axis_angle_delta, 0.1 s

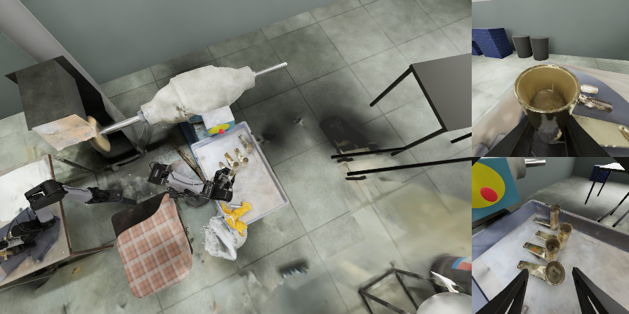R 62 -529 49, 74 -49 -45, -56 -83 0, 69. L -278 615 50, -61 76 -24, 78 63 1, 38. Camera -254 -538 1336, 30 -3 -95, -7 -100 1

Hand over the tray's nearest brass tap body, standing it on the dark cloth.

right position: 0.0 -0.2 -0.7; rotation: 0.13 0.48 -0.87 1.0; gripper: 7.0
left gripper: 0.0
